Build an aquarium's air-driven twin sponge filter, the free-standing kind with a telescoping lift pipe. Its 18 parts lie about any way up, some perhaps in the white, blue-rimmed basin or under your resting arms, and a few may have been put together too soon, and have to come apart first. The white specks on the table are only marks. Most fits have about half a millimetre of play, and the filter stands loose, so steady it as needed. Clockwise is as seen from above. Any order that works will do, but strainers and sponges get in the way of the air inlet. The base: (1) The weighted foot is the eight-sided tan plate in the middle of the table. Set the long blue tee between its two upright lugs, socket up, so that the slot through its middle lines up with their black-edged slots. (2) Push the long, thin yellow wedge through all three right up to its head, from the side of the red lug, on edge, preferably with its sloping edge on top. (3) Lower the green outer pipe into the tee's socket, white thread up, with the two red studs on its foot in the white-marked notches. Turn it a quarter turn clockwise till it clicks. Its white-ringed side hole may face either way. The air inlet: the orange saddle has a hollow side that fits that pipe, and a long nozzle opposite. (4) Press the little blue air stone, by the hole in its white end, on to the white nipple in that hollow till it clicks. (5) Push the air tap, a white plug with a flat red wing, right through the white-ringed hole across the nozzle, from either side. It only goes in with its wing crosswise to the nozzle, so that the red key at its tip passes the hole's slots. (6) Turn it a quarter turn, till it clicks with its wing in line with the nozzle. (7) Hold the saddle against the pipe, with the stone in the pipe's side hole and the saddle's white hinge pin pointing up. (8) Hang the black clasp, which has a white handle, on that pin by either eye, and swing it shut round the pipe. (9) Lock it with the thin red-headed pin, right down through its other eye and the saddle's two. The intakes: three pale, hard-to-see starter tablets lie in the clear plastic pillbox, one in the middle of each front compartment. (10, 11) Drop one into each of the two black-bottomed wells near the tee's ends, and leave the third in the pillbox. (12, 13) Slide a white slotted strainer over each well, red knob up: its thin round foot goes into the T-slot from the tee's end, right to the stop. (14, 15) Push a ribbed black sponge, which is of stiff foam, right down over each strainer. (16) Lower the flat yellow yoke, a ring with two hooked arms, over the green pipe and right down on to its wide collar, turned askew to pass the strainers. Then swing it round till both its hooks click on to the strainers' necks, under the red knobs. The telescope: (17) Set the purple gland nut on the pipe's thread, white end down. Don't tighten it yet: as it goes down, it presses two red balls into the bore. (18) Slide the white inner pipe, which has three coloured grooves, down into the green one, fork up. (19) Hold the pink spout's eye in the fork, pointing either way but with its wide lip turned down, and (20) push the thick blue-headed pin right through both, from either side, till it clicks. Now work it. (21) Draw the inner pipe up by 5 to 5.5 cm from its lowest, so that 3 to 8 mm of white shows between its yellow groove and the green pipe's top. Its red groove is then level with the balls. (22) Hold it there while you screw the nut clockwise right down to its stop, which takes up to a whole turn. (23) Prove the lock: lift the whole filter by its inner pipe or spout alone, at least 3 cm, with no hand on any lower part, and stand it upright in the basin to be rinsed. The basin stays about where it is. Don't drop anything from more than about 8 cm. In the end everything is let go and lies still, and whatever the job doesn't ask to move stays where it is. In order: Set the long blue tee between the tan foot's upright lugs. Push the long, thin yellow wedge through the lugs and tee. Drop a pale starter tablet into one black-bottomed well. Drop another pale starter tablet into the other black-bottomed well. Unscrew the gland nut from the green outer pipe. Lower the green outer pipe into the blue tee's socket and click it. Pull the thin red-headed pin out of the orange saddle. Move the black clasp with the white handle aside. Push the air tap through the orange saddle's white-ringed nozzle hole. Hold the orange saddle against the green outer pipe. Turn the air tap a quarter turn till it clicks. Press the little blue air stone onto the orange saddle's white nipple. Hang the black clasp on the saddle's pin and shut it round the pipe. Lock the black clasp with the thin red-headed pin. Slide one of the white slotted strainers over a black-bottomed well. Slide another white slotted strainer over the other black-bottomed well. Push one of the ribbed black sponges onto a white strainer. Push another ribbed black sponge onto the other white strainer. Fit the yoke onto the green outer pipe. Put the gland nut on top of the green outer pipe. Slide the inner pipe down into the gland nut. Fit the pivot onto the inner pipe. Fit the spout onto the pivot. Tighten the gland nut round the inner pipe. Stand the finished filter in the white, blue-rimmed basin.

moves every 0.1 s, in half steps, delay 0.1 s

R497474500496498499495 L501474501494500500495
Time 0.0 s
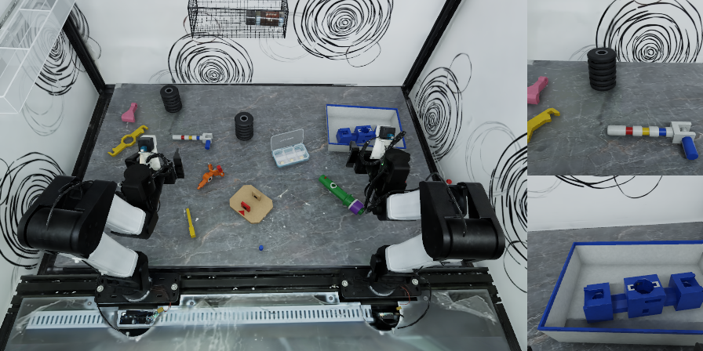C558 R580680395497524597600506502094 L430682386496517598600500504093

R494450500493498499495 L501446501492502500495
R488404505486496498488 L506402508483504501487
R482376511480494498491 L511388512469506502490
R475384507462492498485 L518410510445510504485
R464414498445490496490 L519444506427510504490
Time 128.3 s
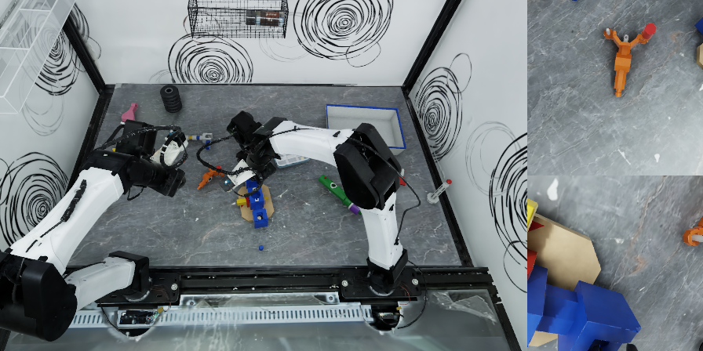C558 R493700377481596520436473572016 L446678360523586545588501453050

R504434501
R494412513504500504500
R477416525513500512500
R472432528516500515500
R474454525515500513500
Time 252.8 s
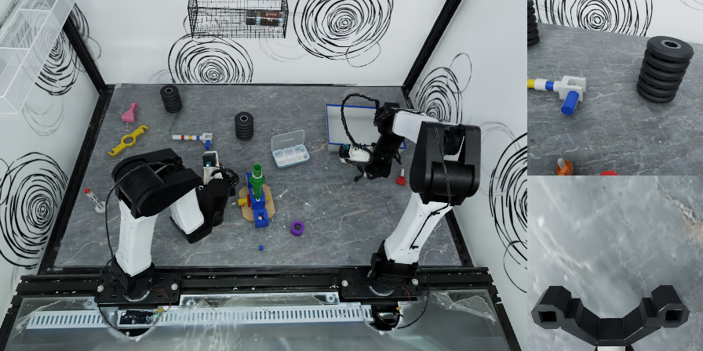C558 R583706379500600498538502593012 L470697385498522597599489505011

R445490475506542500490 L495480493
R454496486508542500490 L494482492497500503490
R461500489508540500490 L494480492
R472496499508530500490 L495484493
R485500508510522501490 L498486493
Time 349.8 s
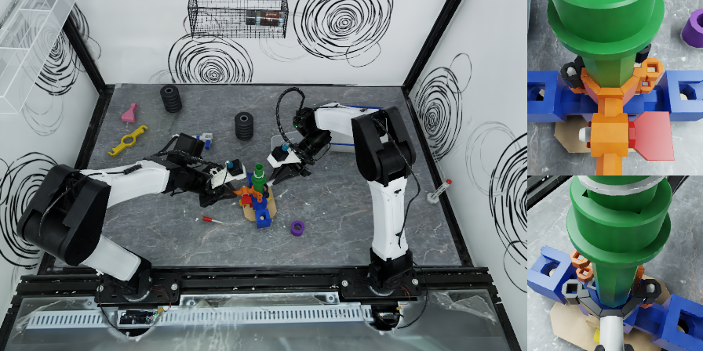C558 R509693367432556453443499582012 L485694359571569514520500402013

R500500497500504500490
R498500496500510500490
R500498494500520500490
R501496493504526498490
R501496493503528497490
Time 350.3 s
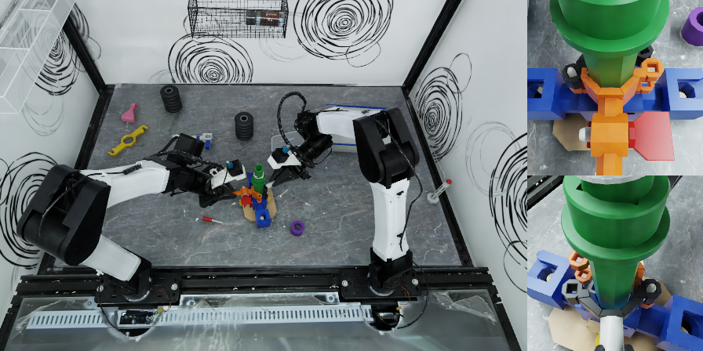C558 R509694366427554458449499586012 L485695358571569514520499402013

R500496494501530496490
R498496493501530496490
R497496495501532496490
R495496493498532496490
R495496493498532496490
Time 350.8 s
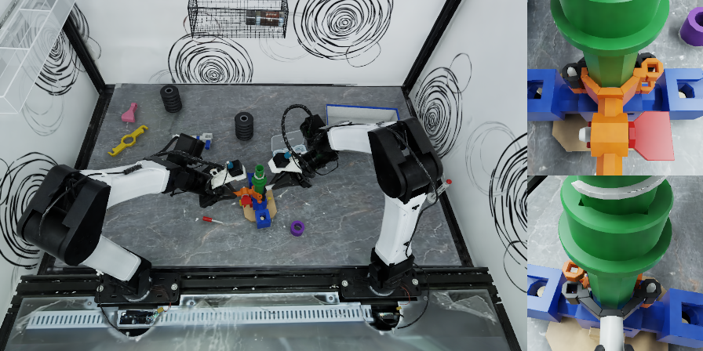C558 R509694364421555474467497594012 L485694358571569514519499402013

R493494493499528499490
R490492493499522499490
R491492498499514499490
R493492499499508499490
R497494503
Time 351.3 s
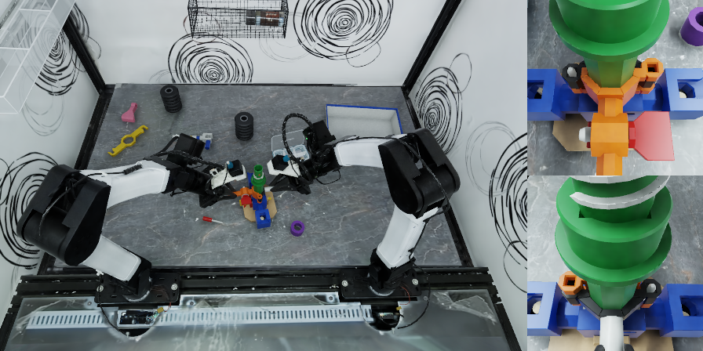C558 R508694363418555483479499598012 L485694358571569514520500402013

R503498505501504499490
R502498504
R502498504
R502498504
R503498503
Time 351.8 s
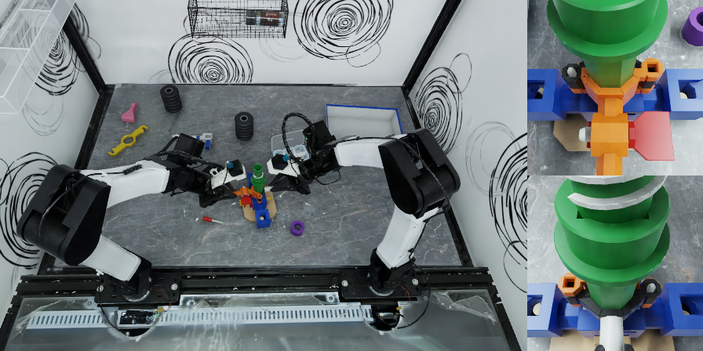C558 R508694363418555483480500598012 L485694358571569514520500402013

R503498503
R503498503
R502498504
R502498504
R503498503
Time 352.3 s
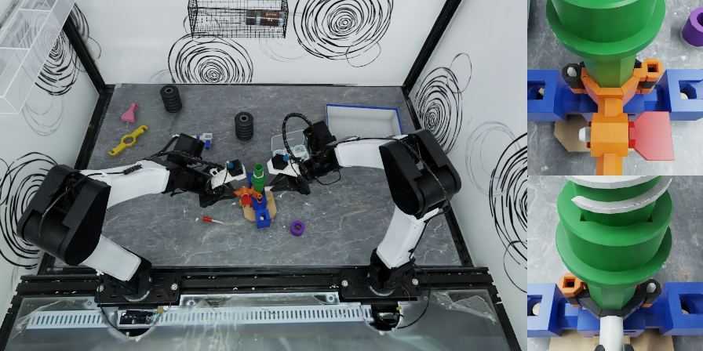C558 R508694363418555484480500598012 L485694358571569514520500402013

hold
hold
hold
hold
L500500497500500500517
L500500497500500500516
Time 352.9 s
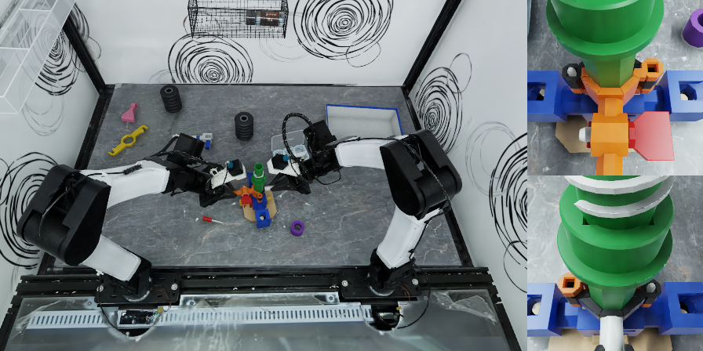C558 R509694363419556484481499598012 L485694359571569515520501402015

L500500497500500500513
L497506489495500503500
L494508486492500503500
L494508486492500503500
L482502478489500503500
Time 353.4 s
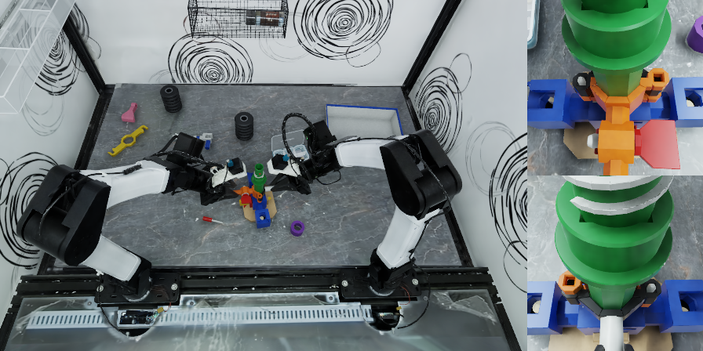C558 R509694363419556484481499598012 L485693360572568516520502402028

L470494470485500505500
L456476468486502504500
L449466467488504505500
L445464472492510509500
L443466473498518514500
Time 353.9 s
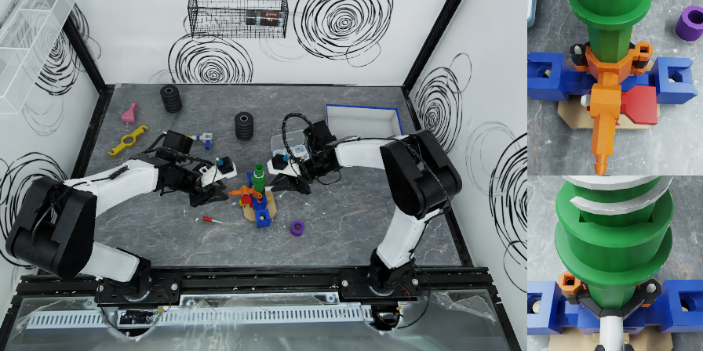C558 R509694363419556484481499598012 L477689356570570514522497403028

L442490472500528521500
L440512468503538527500
L443532471504546528500
L445548475503550530500
L451554477503550527500
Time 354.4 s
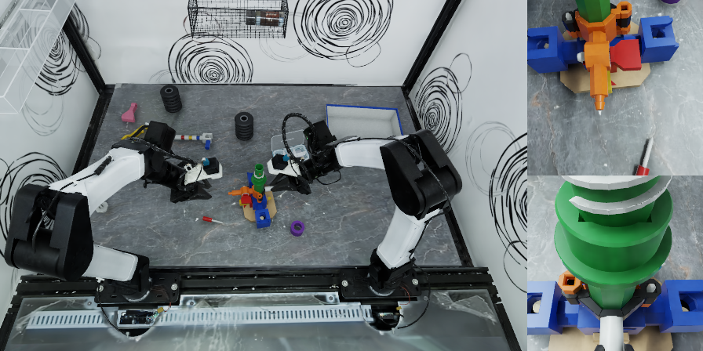C558 R509694363419556484481499598012 L468687354564576507508502400028

L459550480501548523500
L465544482501542517500
L475530486499530513500
L481528485498524511500
L486524485496522510500
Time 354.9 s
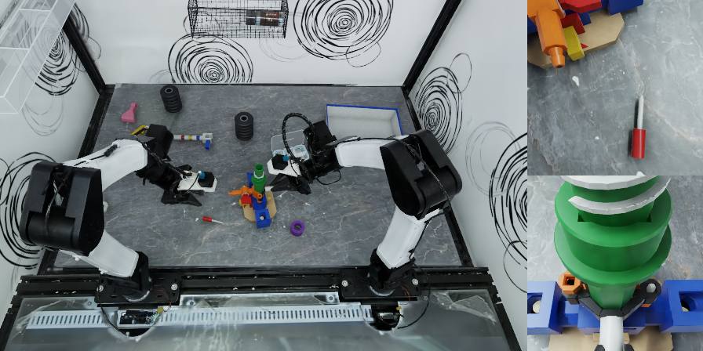C558 R509694363419556484481499598012 L462695353558582495484505401028

L488528486493520510500
L488528486493520510500
L488526486493520510500
L488526486492520509500
L489524485492518509500
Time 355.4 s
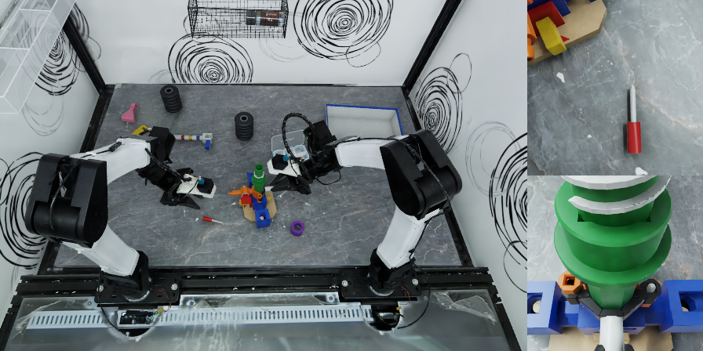C558 R509694363419556484481499598012 L461699352555583490474505403028

L489518485493512507500
L491512486493508507500
L491510486492506506500
L492510485492506506500
L494510486492504506500
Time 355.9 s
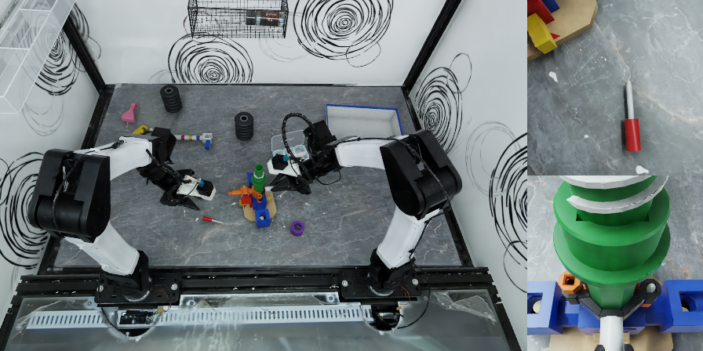C558 R509694363419556484481499598012 L461700352554583488471505405028

L494508489492504506500
L495506490493502505500
L497502495
hold
hold
